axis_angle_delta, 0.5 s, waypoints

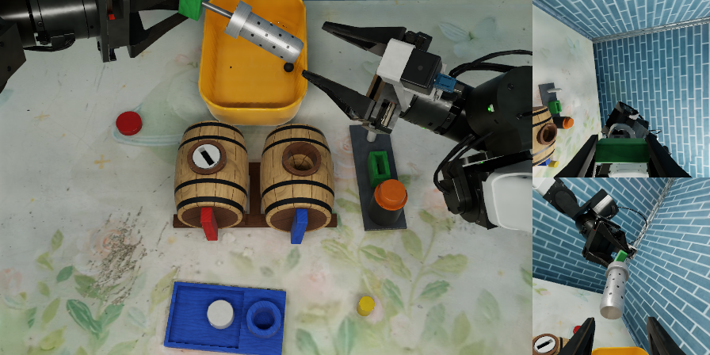R 380 -52 293, 30 92 25, 78 -39 49, 48. L 422 87 332, 35 -92 -18, -8 -23 97, 44. Camera 11 4 730, 46 0 -89, 0 -100 0

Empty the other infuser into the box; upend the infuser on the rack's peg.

right position: 0.2 1.9 0.8; rotation: 0.78 -0.45 -0.43 4.0; gripper: 4.8
left gripper: 0.0
